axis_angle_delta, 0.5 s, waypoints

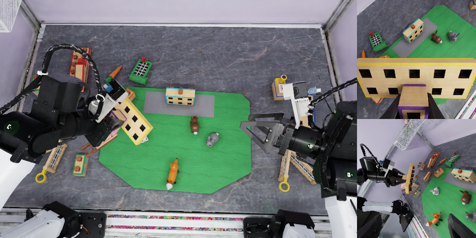R 221 -168 304, 41 89 -18, 51 -39 -77, 87. L 249 149 239, 42 -44 -79, -74 -67 -2, 31. Camera -1 -28 863, 38 3 -93, 3 -100 -2

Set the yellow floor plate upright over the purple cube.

right position: -1.5 4.2 0.8; rotation: 0.46 0.27 0.85 15.4; gripper: 9.2
left position: 0.2 -7.0 7.0; rotation: -0.99 -0.02 0.17 43.0; gripper: 0.0
